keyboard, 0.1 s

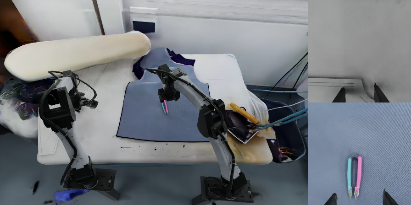R 78 864 566, -5 98 17, 97 0 26, 54. L -411 918 543, -9 100 1, -11 0 -99, 32. Camera 934, 1 84 54, 100 -1 0

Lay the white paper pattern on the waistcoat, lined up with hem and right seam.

R> d1 f4 s1 L> x16
